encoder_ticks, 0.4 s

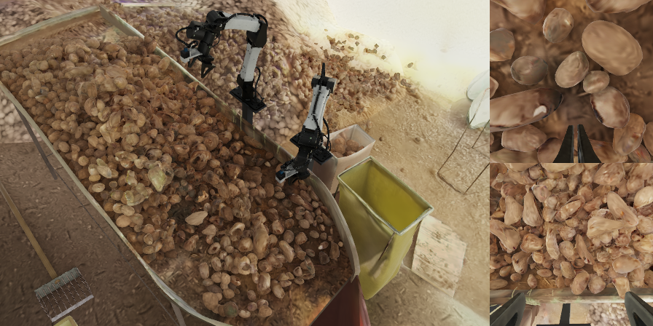R joints -13 76 98 -83 -6 -10, 275 -276 312, 48 -1 -87, -2 -100 0, 94. L joints 30 80 44 -37 12 35, 254 337 55, 34 -4 -94, -11 -99 0, 5. Camera 1114 997 1516, -42 -47 -78, -75 66 0
1895,2918,3168,1098,1978,1930,94,2386,2957,2543,1623,2180,2442,5

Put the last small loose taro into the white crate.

1895,2918,3168,1098,1978,1930,94,2380,3006,2528,1677,2171,2421,4
